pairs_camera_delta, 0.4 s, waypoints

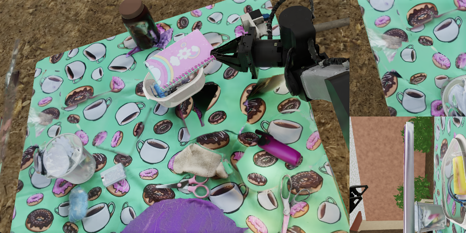R 91 -137 776, -92 -6 40, 32 49 81, 5. L -439 -47 693, 34 2 94, 94 1 -34, 93. Camera 724, -30 -48 -82

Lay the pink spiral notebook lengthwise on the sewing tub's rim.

R: position x=-24 y=+13 z=+21 rotation rx=-0.5 ry=+0.9 rz=-0.4 grip=-5
